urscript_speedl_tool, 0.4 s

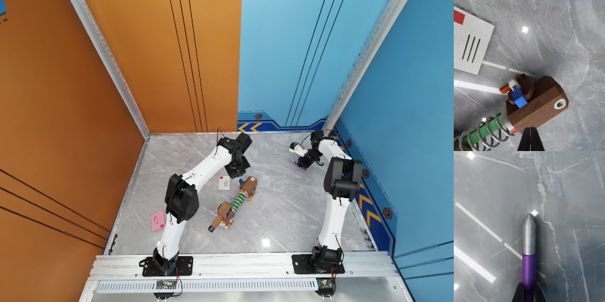R 403 878 601, -18 97 19, 74 1 67, 10. L 54 758 467, 24 97 10, 89 -26 38, 2. Camera 892, -1 78 63, 100 2 0

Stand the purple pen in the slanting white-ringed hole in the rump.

speedl(in_tool([0.031, -0.010, -0.087, 0.01, -0.01, -0.05]), a=5) # right
rq_move(255) # right
speedl(in_tool([0.011, -0.051, -0.041, 0.01, 0.04, 0.00]), a=5) # left
rq_move(251) # left
